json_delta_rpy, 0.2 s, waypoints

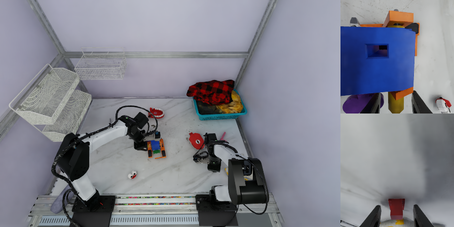R 178 -335 19, -6 -23 -97, 97 -26 0, 44. L 276 66 91, -2 -26 -96, -98 -16 7, 41. Camera -105 -70 883, 62 -1 -79, -1 -100 1

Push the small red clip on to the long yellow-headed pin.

{"right": {"position": {"x": 0.4, "y": 0.1, "z": 9.4}, "rotation": {"roll": -0.1, "pitch": -0.4, "yaw": 0.4}, "grip": 0.00}, "left": {"position": {"x": 0.8, "y": 0.2, "z": -0.1}, "rotation": {"roll": -0.2, "pitch": 0.1, "yaw": -0.3}, "grip": 0.00}}
